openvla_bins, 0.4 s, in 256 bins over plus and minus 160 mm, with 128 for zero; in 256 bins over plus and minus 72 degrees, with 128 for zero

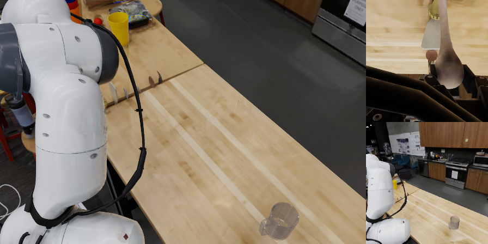R -370 -176 1100, 57 21 79, -54 -63 56, 40. Camera 919, 0 -66 -75

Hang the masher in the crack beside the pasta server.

128 157 161 128 128 128 1
